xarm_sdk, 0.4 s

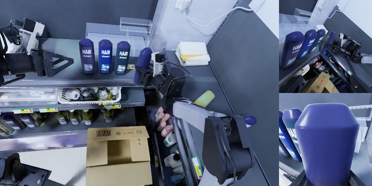R 506 -11 184, 67 73 -15, 73 -68 -10, 57. L 323 239 300, 69 -69 -22, -49 -67 56, 86. Camera -1 2 698, 58 -4 -82, 21 -96 20
right.set_servo_cartesian([506.5, -10.6, 184.2, -146.6, -79.9, 13.9])
right.set_gripper_position(529)
left.set_servo_cartesian([323.3, 239.1, 300.4, 111.3, -53.3, 27.6])
left.set_gripper_position(791)

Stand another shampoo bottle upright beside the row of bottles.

right.set_servo_cartesian([440.9, 32.9, 223.1, -92.8, -83.1, -18.9])
right.set_gripper_position(152)
left.set_servo_cartesian([321.7, 235.1, 292.7, 128.2, -64.8, -9.0])
left.set_gripper_position(793)
